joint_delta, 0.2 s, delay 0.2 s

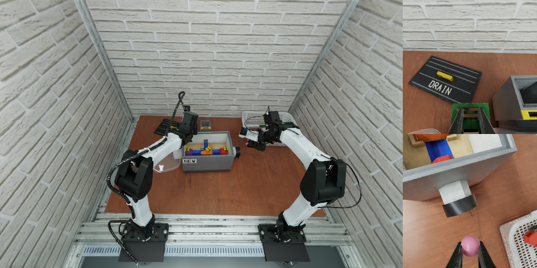R joints 7 97 82 -52 -21 -64, 386 -198 176, 33 39 -86, 93 -30 21, 19. L joints -27 102 80 -13 -25 -16, 485 138 217, 85 5 -53, 4 -100 -2, 17. Camera -140 71 865, 65 -1 -76, 0 -100 2

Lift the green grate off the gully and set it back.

R540565618559463612493 L500485501506501498486
